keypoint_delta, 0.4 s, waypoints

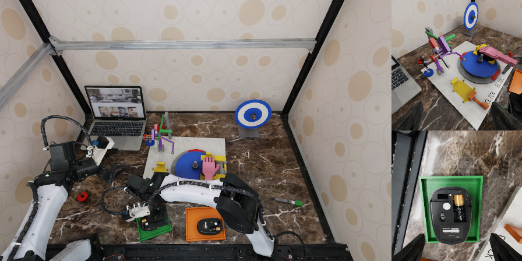R -155 809 267, -18 98 -3, -32 -3 95, 84. L -278 651 415, 69 43 58, 64 -1 -77, 90. Camera 879, 0 76 65, 100 0 0

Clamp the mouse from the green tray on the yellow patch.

R504501497506497489501503497 L501498496503500495499497504
